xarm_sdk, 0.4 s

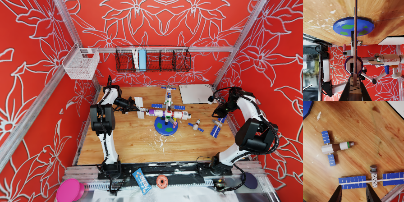R 311 -360 156, 21 24 -95, 68 -73 -3, 37. L 351 166 178, -12 -86 -49, 99 -15 4, 16. Camera -148 96 863, 64 -2 -77, -3 -100 1
right.set_servo_cartesian([310.7, -360.4, 155.7, -178.0, -18.4, 42.3])
right.set_gripper_position(339)
left.set_servo_cartesian([351.5, 166.4, 177.7, 175.9, 60.6, 77.6])
left.set_gripper_position(141)

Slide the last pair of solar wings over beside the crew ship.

right.set_servo_cartesian([311.8, -411.9, 114.0, -179.4, -10.0, 46.5])
right.set_gripper_position(342)
left.set_servo_cartesian([349.3, 163.5, 178.3, 181.7, 62.0, 83.5])
left.set_gripper_position(0)
